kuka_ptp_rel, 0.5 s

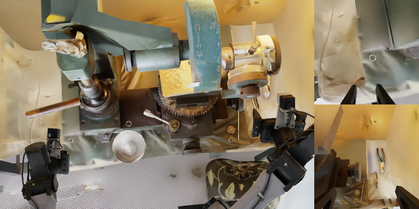R joints -53 68 75 -54 -40 -35, 269 -401 306, 83 -1 -56, -2 -100 -1, 92. L joints 8 58 31 -30 8 16, 252 248 83, 54 -6 -84, -17 -98 -4, 31. Camera 35 -55 1367, 26 -3 -97, -10 -99 0

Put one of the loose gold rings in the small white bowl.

L: PTP_REL {A1 -2.96, A2 14.94, A3 0.63, A4 9.61, A5 -0.41, A6 -0.54}
L: GRIP(30.3)
